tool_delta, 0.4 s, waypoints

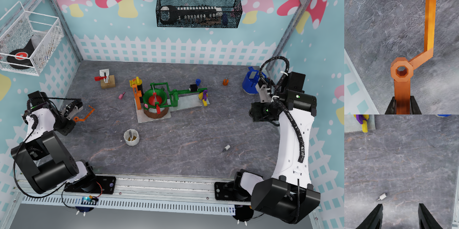R 325 615 420, -5 87 49, 100 0 10, 43. L -448 758 448, -8 91 40, 82 28 -50, 16. Camera 845, 1 83 56, 100 -1 0

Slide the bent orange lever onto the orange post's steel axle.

R500500500500500500501 L592536424537524531484
